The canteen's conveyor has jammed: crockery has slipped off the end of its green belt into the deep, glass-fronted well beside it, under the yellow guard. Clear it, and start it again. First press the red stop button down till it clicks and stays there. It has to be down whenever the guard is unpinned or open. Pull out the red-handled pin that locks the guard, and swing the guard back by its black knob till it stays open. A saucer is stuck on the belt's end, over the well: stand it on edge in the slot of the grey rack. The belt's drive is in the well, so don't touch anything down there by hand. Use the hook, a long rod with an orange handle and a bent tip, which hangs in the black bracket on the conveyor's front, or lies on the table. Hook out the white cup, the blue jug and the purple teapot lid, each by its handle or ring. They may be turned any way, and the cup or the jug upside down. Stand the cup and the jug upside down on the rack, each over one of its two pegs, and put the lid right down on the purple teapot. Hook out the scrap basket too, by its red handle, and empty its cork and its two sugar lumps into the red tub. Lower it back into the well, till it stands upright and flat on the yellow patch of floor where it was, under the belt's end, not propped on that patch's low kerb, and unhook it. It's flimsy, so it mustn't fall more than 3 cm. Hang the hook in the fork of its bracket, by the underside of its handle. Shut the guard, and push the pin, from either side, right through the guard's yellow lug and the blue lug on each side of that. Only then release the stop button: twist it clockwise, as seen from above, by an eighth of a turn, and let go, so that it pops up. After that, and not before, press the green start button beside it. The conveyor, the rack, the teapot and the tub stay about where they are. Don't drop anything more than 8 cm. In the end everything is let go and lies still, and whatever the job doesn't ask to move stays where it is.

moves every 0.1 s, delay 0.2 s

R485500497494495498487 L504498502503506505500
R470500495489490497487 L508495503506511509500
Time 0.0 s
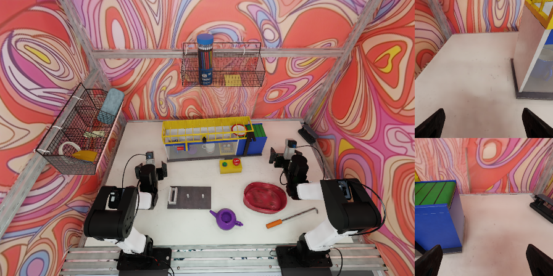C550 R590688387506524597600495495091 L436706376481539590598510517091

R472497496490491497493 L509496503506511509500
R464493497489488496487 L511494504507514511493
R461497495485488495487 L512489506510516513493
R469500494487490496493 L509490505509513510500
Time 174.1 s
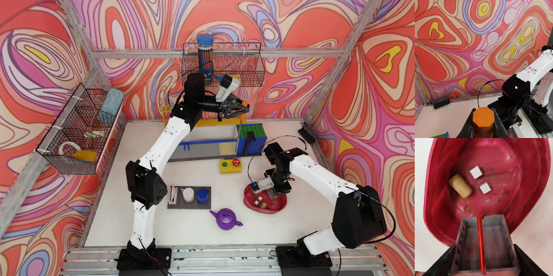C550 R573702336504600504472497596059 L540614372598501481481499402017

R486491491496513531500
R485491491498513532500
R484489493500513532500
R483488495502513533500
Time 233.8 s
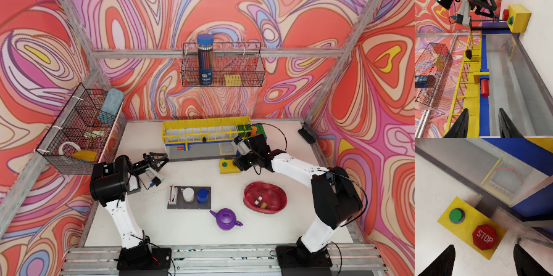C550 R538699378464579550577495564064 L458690378590501544500600499036

R498497502
R499498502
hold
hold
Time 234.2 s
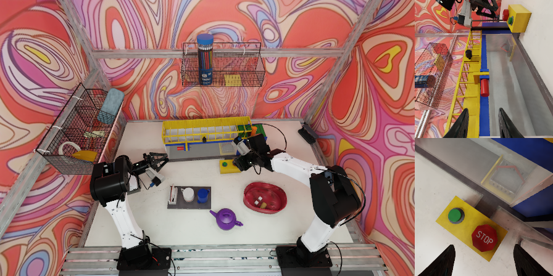C550 R538700379463579549577496564064 L458690378590501544500600499036

hold
R495511504500500500495
R491522508500500500495
R491528508500500500494
R493526506501500500495
R496512505
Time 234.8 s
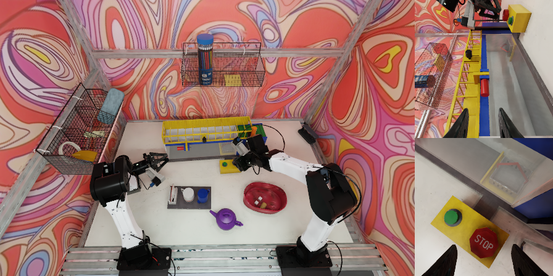C550 R537703380463579548577496564059 L458690378590501544500600499036

R497505502
R499504498501500500495
R500505496500500500495
R500506495500500499494
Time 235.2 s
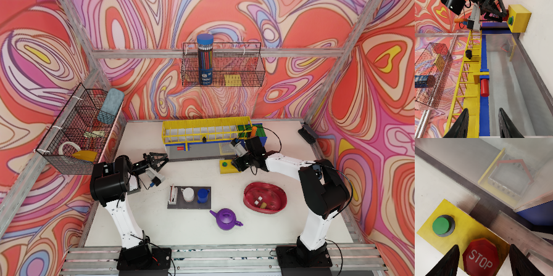C550 R536708382463579549577496564054 L458690378590501544500600499036

R500506495499500499494
R500505495499500499494
R499503497500500500494
R500502498500500500494
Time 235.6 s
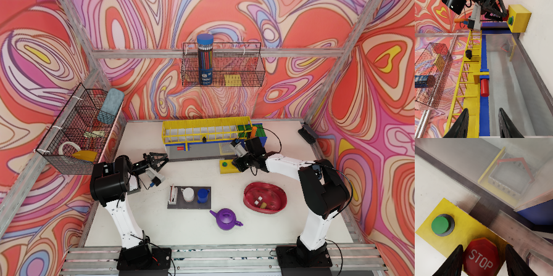C550 R536708382463579549577496564045 L458690378590501544500600499036

R500501499500501500494
R500499501500501500494
R500498501500501500494
R500499501500501500495
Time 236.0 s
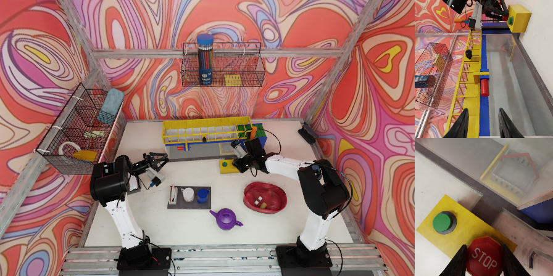C550 R536709381463579549576496565038 L458690378590501544500600499036

R500498501500501500495
R500498501500509500507
R500498501500517501500
R501498502500523501500
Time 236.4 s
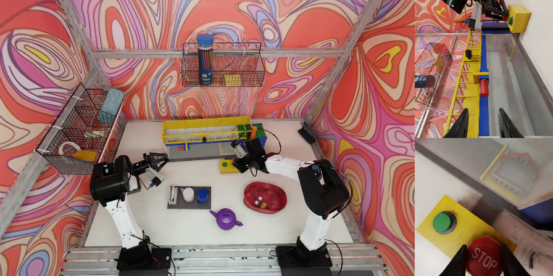C550 R536709381463579549577496564038 L458691378590501544500600499036

R501498502501526501500
R502498502501527501500
R502498502501528501500
R502498502501528501500
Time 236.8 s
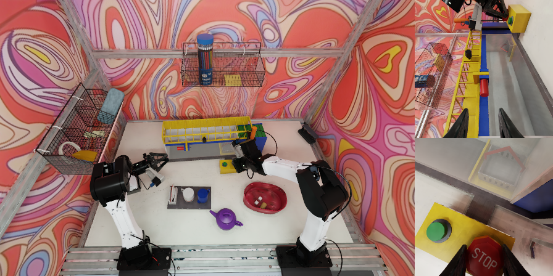C550 R536709382473580554587496549038 L458691378590501544500600499036

R502498502501528501500
R502498502500528501500
R502499502500528501500
R502502501499528500500
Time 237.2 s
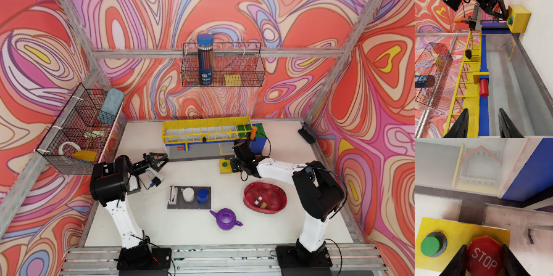C550 R537709383491579561598496521038 L458691378590501544500600499036

R502506501499528501500
R502505501499520501500
R501505501499512501500
R501505501499506500500
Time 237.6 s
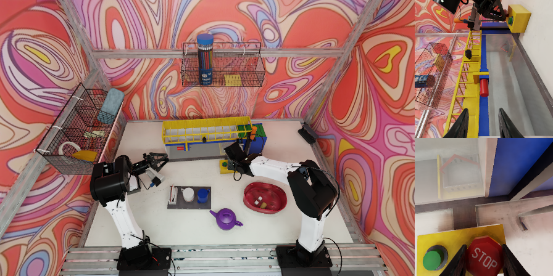C550 R537708384506579561600496496038 L458691378590501544500600499036

R500506501499503500500
R500506501499502500515
R500506501499502500515
R500504501499501500510
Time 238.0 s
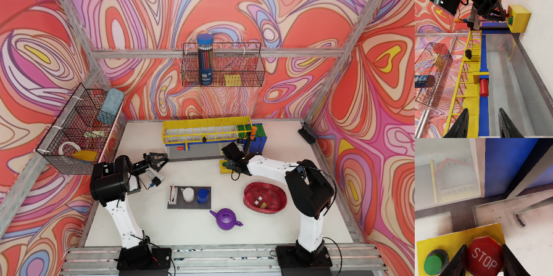C550 R538708384511579561599496487040 L458691378590501544500600499036

R500497502
R500495502
R500496501
R500497500
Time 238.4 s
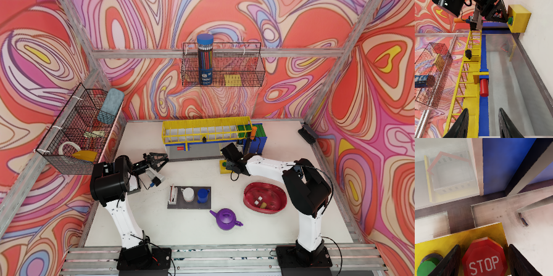C550 R538710384512579560599496485052 L458691378590501544500600499036

R501497500
R501487500
R501477500
R501469500
R501466499
R502470498
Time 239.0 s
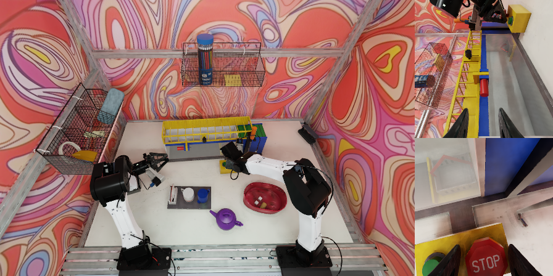C550 R537708385512580559599496485052 L458691378590501544500600499036

R503477497
R504486497
R503491497
R502491498
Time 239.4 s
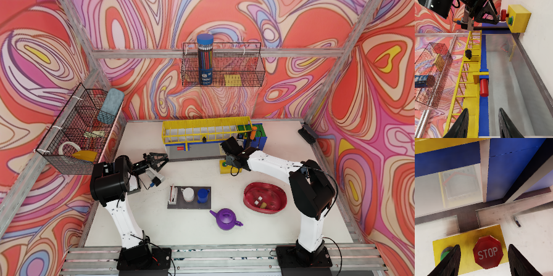C550 R537701385512579560599496486052 L458691378590501544500600499036

R501490499
R501490500
R501490500
R500491501
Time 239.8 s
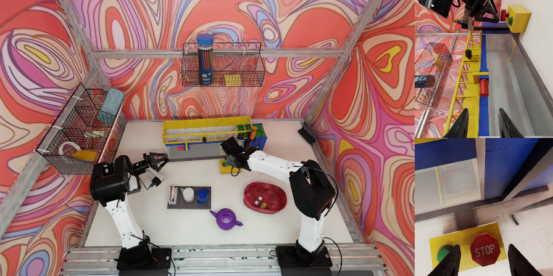C550 R538701384513580558599495486052 L458691378590501544500600499036

R500494500
R500498500
hold
hold
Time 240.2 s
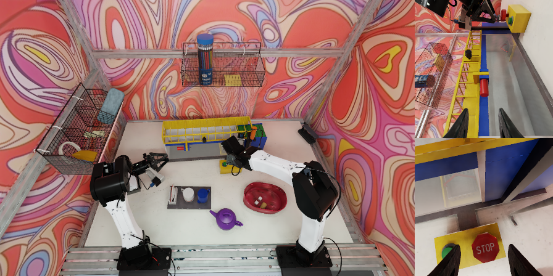C550 R538699384512579560599496486052 L458691378590501544500600499036

hold
R491501499500492499494
R482502498500483499494
R475502497500476500488
R470503496501472500488
R468504494501471500488
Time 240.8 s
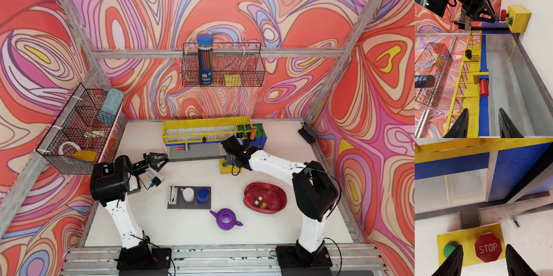C550 R535698384508579560600495494045 L458691378590501544500600499036

R465505494501470500488
R470513494500475500488
R477519495500480501488
R484523495500486500488
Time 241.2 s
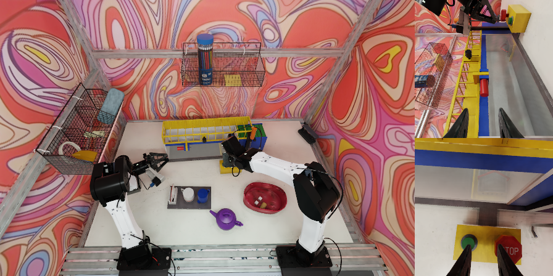C550 R528699383494579560599495516029 L458691378590501544500600499036

R489526496499491500489
R492526498499495500491
R494528498499497500494
R496530497498498499495
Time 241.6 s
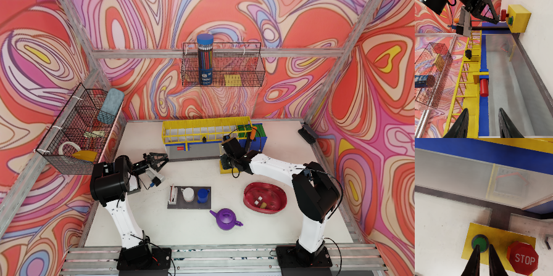C550 R523700382483578560595496532008 L458691378590501544500600499036

R497530496498498499500
R497529497
R497528497
R497527497497499499500
